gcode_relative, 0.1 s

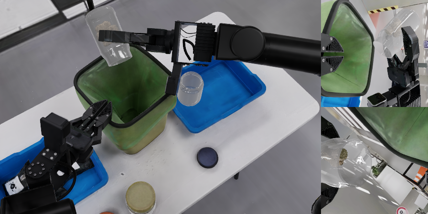R 674 48 369, 69 72 -8, -40 47 79, 71. L 550 132 279, 49 -82 -29, -86 -50 -2, 9. Camera 168 220 953, 40 -26 -88, -55 -83 0

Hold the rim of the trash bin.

T1 G91 G1 X-7.1 Y6.2 Z10.7 A-4.7 B-6.7 C0.5 S29.9
T2 G91 G1 X0.0 Y0.0 Z0.0 A0.0 B0.0 C0.0 S8.0
